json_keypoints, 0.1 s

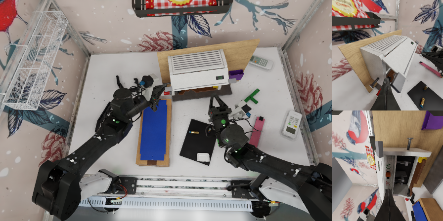R 325 -118 230, 98 18 7, 6 1 -100, 0. L 359 73 244, 66 -73 -15, -74 -67 -1, 0. Camera 0 5 853, 39 8 -92, 3 -100 -8
{"right": {"points": [207.4, -139.5, 222.5, 324.6, -118.6, 240.3, 325.9, -118.3, 220.3]}, "left": {"points": [279.3, 160.9, 261.5, 351.3, 66.1, 243.7, 366.2, 79.5, 243.8]}}

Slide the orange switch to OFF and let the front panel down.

{"right": {"points": [247.7, -137.2, 218.7, 363.4, -116.8, 245.0, 366.1, -116.3, 225.2]}, "left": {"points": [276.0, 155.4, 252.9, 340.4, 55.9, 231.5, 356.1, 68.2, 231.0]}}
